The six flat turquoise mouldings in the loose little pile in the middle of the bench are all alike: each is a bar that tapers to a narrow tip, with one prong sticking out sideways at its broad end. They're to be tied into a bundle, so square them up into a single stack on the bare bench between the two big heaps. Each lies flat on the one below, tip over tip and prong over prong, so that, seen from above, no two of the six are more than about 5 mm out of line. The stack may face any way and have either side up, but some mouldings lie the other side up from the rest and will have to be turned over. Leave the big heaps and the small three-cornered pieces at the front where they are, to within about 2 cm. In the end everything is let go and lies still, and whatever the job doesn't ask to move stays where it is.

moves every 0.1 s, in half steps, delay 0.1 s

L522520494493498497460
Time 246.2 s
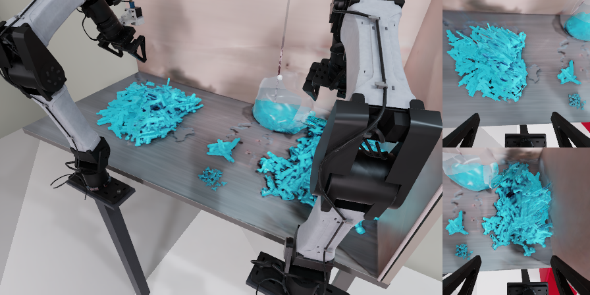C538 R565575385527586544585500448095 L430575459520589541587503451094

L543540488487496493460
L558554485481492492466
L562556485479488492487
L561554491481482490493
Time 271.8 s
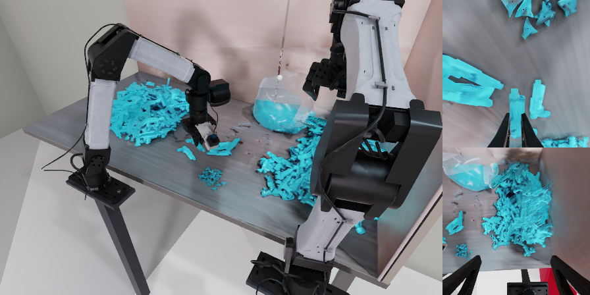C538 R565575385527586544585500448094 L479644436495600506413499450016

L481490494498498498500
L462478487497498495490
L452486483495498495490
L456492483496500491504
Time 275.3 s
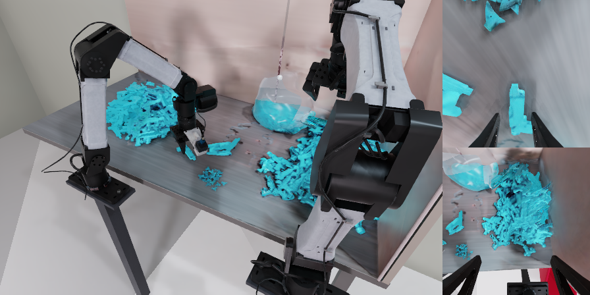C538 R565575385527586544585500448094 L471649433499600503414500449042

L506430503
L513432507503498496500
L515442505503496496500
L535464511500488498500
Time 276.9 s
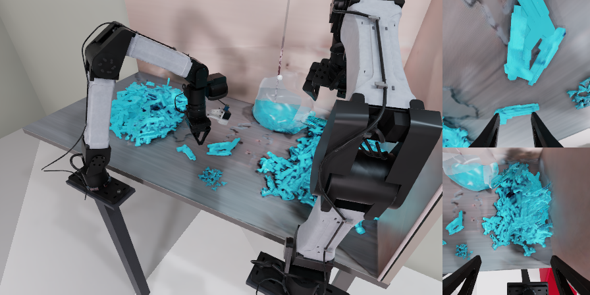C538 R565575385527586544585500448094 L479641438496600499550502413042

L588496529504436499500
L570496519502460498500
L562496518502468500500
L564494518502470502500
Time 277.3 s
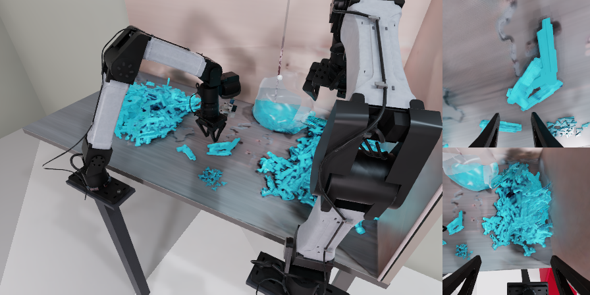C538 R565575385527586544585500448094 L491641443498600499569501427042

L579494525504470503500
L560498516502476502500
L545498509501478506500
L535496507501480506500
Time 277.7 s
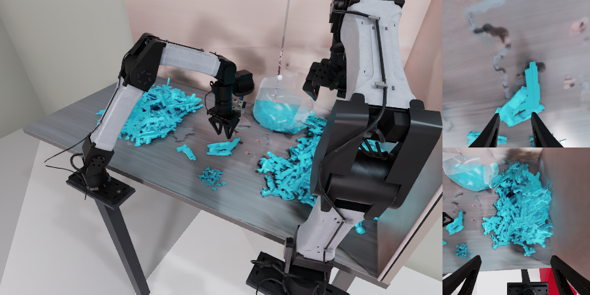C538 R565575385527586544585500448094 L502642447499600499578500437042

L539496509503482505500
L532498504503486505500
L524498501501488506500
L520496502501490504500
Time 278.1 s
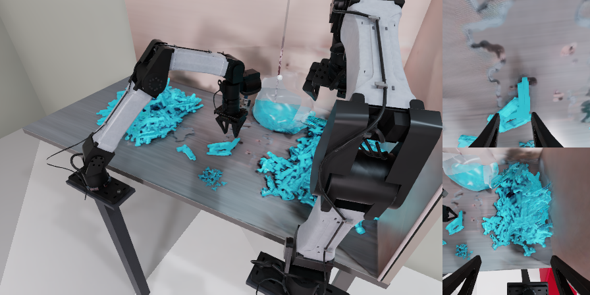C538 R565575385527586544585500448094 L508642449499600499582500442042

L518496501503490505500
L515498499503492505500
L516498501503492505500
L518500499503492505500
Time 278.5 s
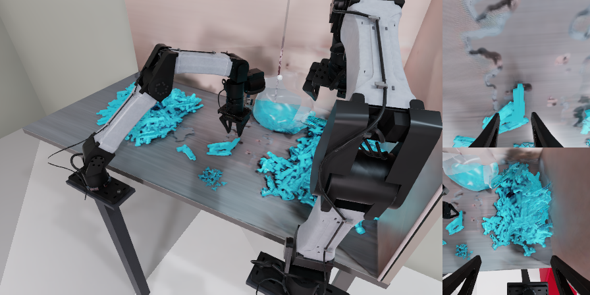C538 R565575385527586544585500448094 L511642450499600498584500446042

L513498498503494505500
L505498495503496505500
L501498494
L503498496
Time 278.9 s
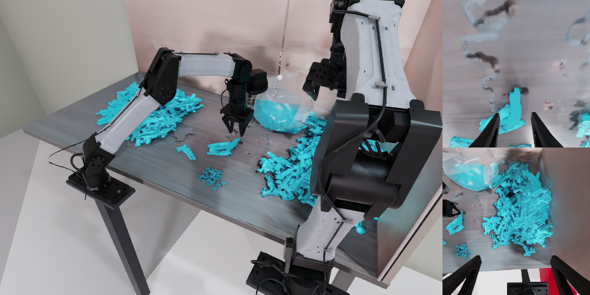C538 R565575385527586544585500448094 L513642451498600498585501448042

L505496497
L505498497
L503498496
hold
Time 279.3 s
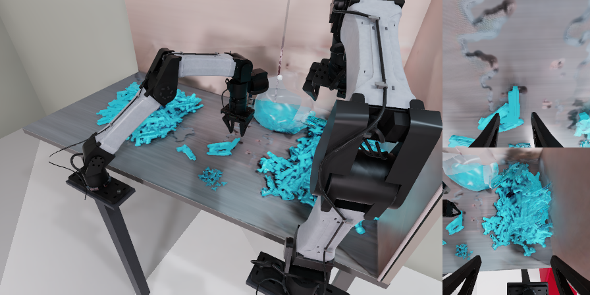C538 R565575385527586544585500448094 L513642450498600498585501448042

L499500504
L499500506
L499500504
hold
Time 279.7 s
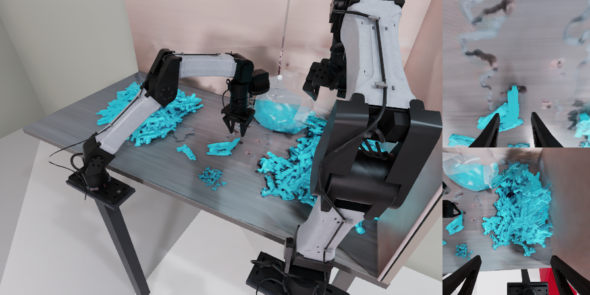C538 R565575385527586544585500448094 L513642450497600499586502448042

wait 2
L500514502
L500524502
L500534502
L500528502
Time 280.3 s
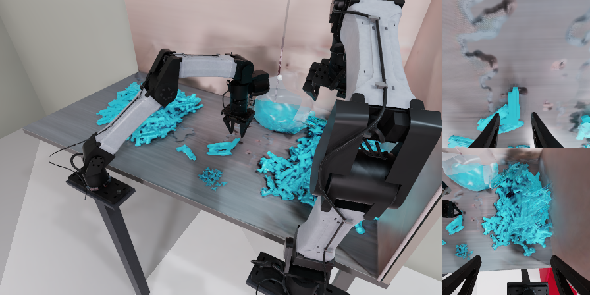C538 R565575385527586544585500448094 L513643450496600499586503448042

L504524503498500498500
L503522505
L502526502
L500530500
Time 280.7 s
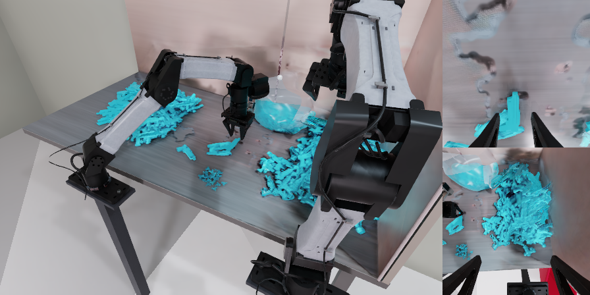C538 R565575385527586544585500448094 L513646450496600499586503448042

L502530502
L502528502
L502522502
L500516502
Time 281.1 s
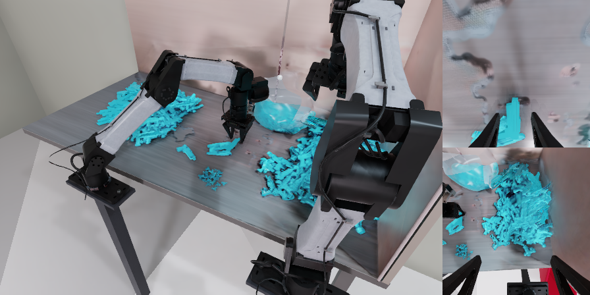C538 R565575385527586544585500448094 L513649450496600499586503448042

L500512500
L498512500
L498512500
L498508500
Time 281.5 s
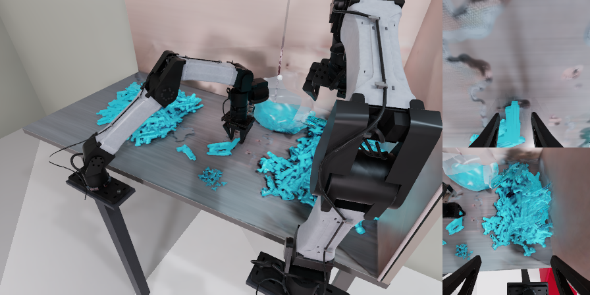C538 R565575385527586544585500448094 L513650450496600499585503448042

hold
hold
hold
hold
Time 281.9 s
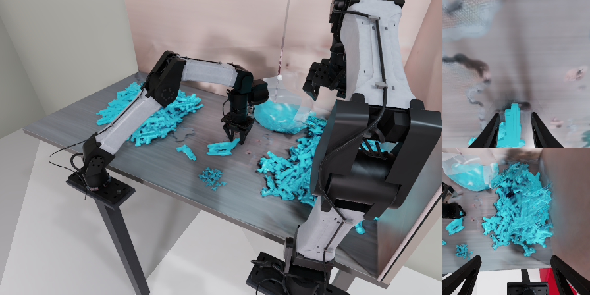C538 R565575385527586544585500448094 L513651450497600499586502448042

hold
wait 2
R500500500500500500460 L501496504500500500467
R500500500500500500460 L500494508500500500467
R500500500500500500467 L501494506500500500481
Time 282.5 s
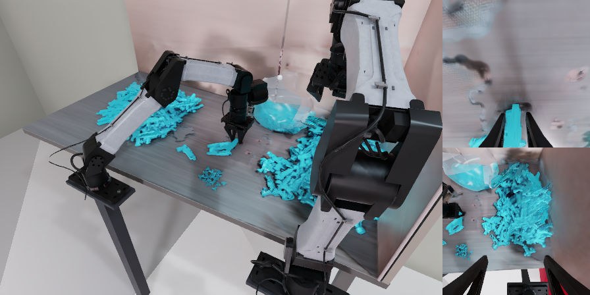C538 R565575385527586544585500448066 L513651450497600499585502448022

R500500500500500500488 L503494505500500500495
R500500500500500500493 L502496502500500500495
L502496500500500500495
R488510512500500512500 L502488500500500500504
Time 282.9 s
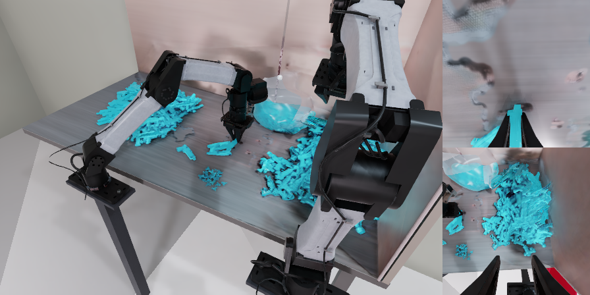C538 R565575385527586544585500448043 L513650451497600499586502448015

R477518526499500524500 L502478500
R464526538498502534500 L502448500501504494500
R459528543496504540500 L500426498500506490500
R456524540498504540500 L497410493501510484500
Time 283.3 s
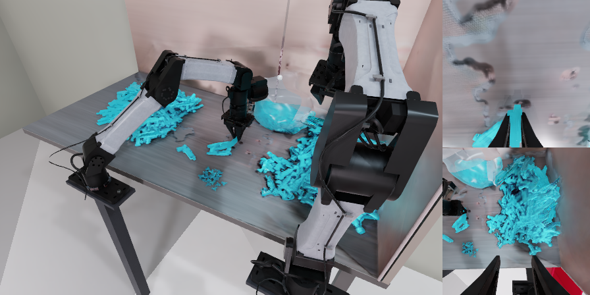C538 R562578389519589542585507448043 L513648451497600498585501448015

R454522538500504543500 L501386494505510474500
R452520538498506544500 L503392494508514467500
R452520540498506544500 L505412495511514463500
R454520540496506544500 L509440496511518461500
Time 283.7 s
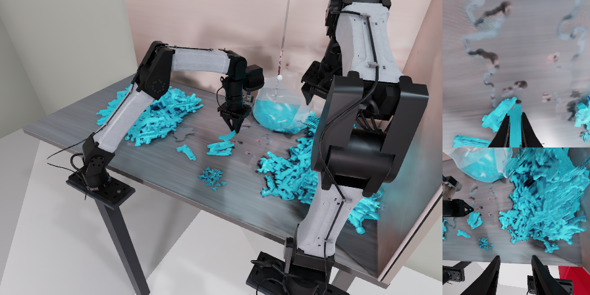C538 R557582395503592540581521446043 L511638449505600498582495443015

R452522538496506544500 L516456499514518460500
R454518540496508544500 L522454500517520454500
R454518540496508544500 L528446503520522449500
R453516542496508544500 L532436504523524443500
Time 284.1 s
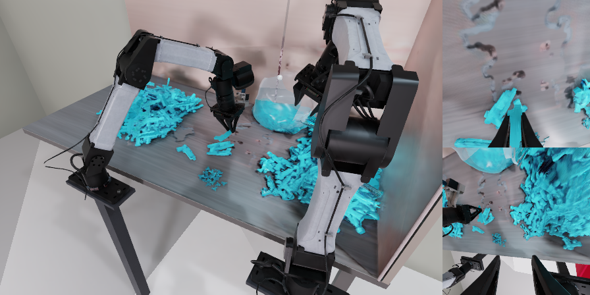C538 R551588401484592536573536441043 L507636446518598499575486436015

R453514544496508544500 L536430505526526440500
R453514544494508544500 L536432505528526440500
R455514544494508544500 L536432505530528441500
R453514542492508543500 L536434505532528439500
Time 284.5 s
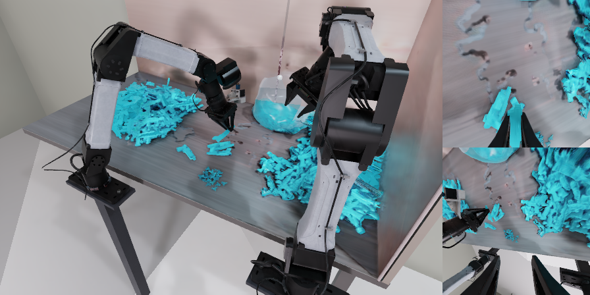C538 R546591407470590533564545437043 L506633445535593503565478428015

R453512542492506543500 L534434502534530439500
R453512542491506545500 L534432502536530440500
R451512542489506545500 L538426503540530438500
R451512542489506545500 L538426503542528439500
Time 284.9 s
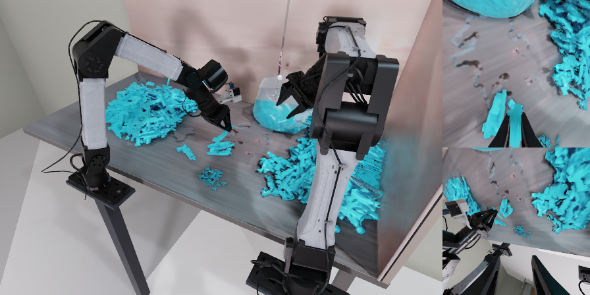C538 R541596413453583529550552431043 L506632442556583507549474417015

R451510542487506544500 L534426502544528439500
R450510539487506544500 L534422502544528439500
R448510539485504544500 L532416504546528440500
R446510538485504544500 L532410502548528440500
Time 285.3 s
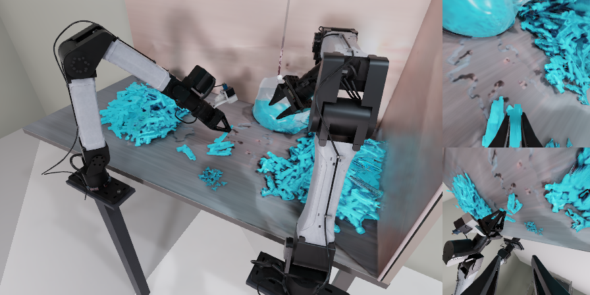C538 R537600419441577527539555427043 L505631441570571510536478409015

R448510539485504544500 L529404499550528440500
R448510537483504544500 L527402497552526441500
R450508537483504544500 L523400496554526441500
R450508537482504543500 L522398494554524441500
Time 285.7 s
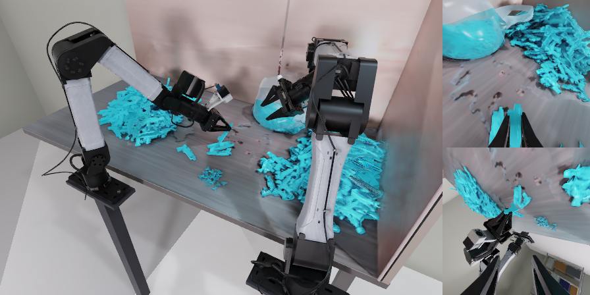C538 R531604425429567523527556421043 L506628440583555512522488403015

R449508535479504545500 L520398494556524443500
R450508535479504545500 L516396493558524444500
R451508533479502545500 L514398490558522444500
R463502523483502535500 L512414492545518456500
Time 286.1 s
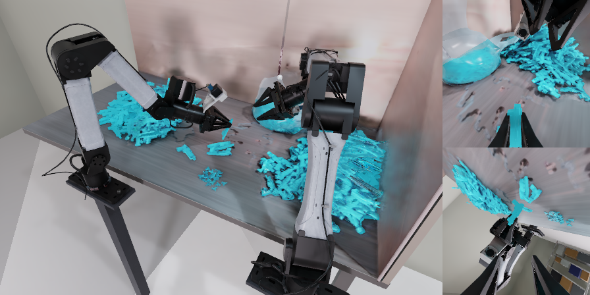C538 R525608431418554519515551416043 L506621438593534512510507401015

R464498520484502532500 L510426490542516459500
R466496518484502532500 L508432491540514463500
R466498520484500530500 L502440490537512466500
R471500513487500526500 L502446492530510471500
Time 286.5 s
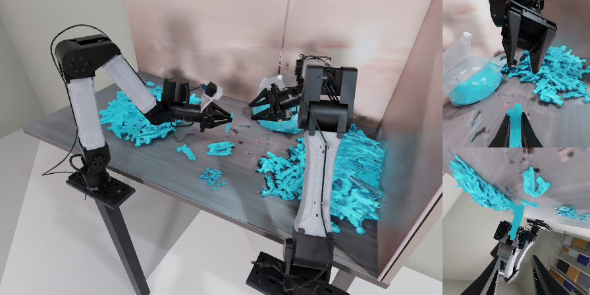C538 R523609434413547517509549413043 L507617437597522510506520402015

R474502507485500524500 L502446492528508473500
R477498506486500522500 L502450492527508475500
R476500508486500522500 L500454490525508476500
R476504510485500524500 L498456489525508476500
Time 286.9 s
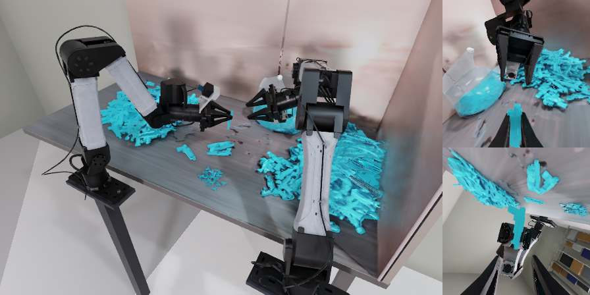C538 R521610437411542516506546412043 L507614437599513509505528404015

R474504507483500523500 L498456489525508476500
R477500506486500522500 L498460491522506480500
R481496504489500516500 L498462491518504483500
R484494499491498515500 L497464493515504485500
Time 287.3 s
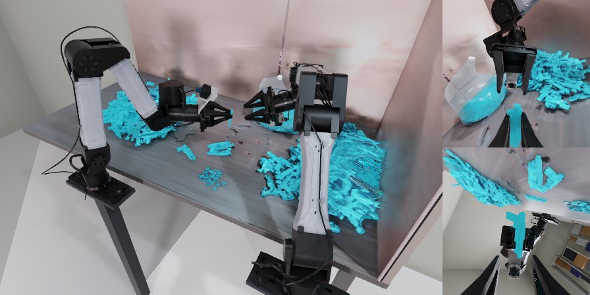C538 R519612438408537514503542409043 L507612436599507507504536407015

R488494500493498513500 L497468493511504486500
R488496498492498511500 L499472494510504488500
R489500494492498511500 L499474496508502489500
R489498494492498509500 L499478496506502491500
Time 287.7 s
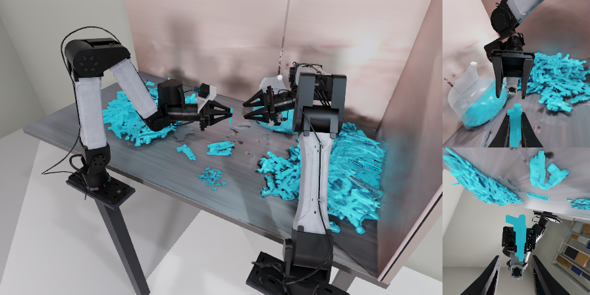C538 R518612439407535514502542409043 L507611436600504506504538408015

R493496495497498506500 L498484498505500495500
R496496497 L498490498
L500494500
L500496500
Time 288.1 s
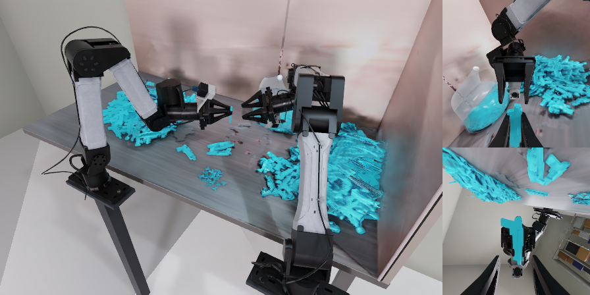C538 R517611438406532513501539408043 L507609436600502506505540408015

L500494500
L500494500
L500496500
L500496500
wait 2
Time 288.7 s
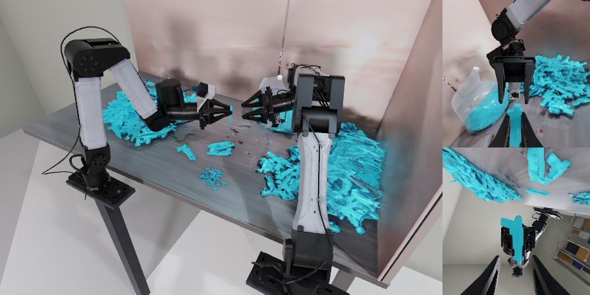C538 R517611438406532512501540408043 L507609436600502506505540409015

hold
hold
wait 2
R485506501
R475508501502500498500
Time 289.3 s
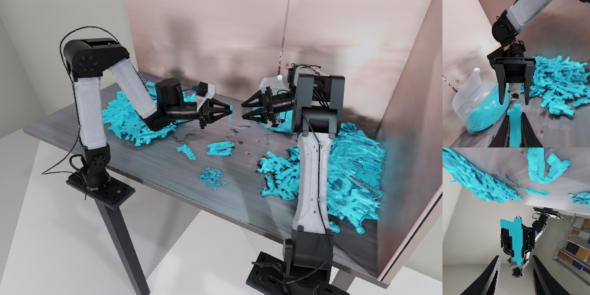C538 R517611438406532513501540408043 L507608435600501506505541409015

R468510498502498498500
R474496497
R480480500509500496500
R484476499509502496500
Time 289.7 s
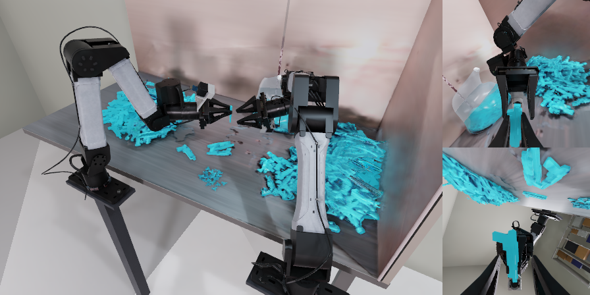C538 R513616438406532510503538408043 L507608435600501506505540409015

R482476497509500498500
R480476498509500496500
R480478498509500496500
R482480497507500495500
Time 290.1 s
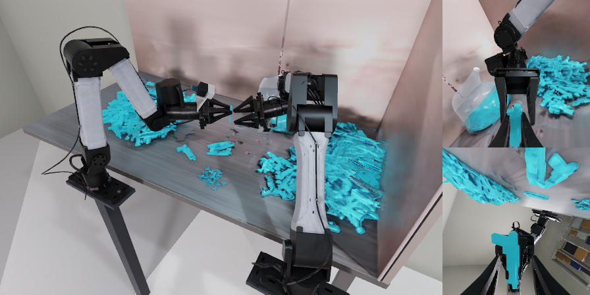C538 R510617438406532511503540408043 L507609435600502506505540409015

R488478498507500495500
R494476499507502495500
R498476498507502497500
R499476496505502497500
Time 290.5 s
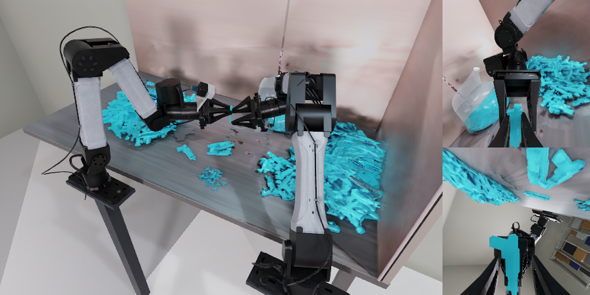C538 R508617439406532511504541409043 L507609436600502506505540409015

R499476496505500497500
R499476496505500497500
R499478496
R499484496
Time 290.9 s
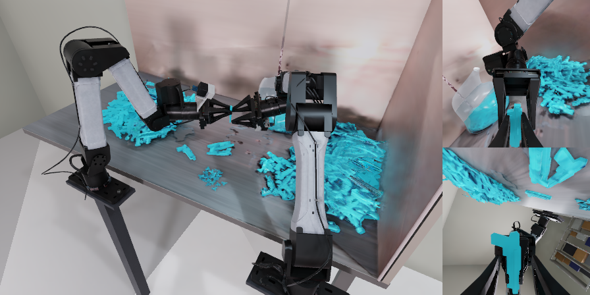C538 R508615439406532511503542409043 L507609436600502506505540409015

R499494496
R498506498
R500510498
R500508500
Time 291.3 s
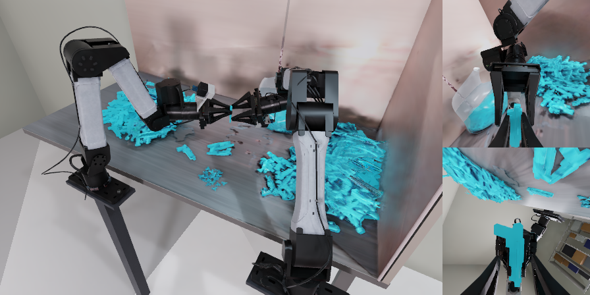C538 R508613438406533512504543410043 L507609436600502506505540409015

R500506500
R500506500
R500506500
R500506500
R500506500
R500506500
R500506500
R500506500
R500506500
R500504500
R500504500
R500504500
R500504500
R500508502500500500466
R499512504500500500466
R499510504500500500482
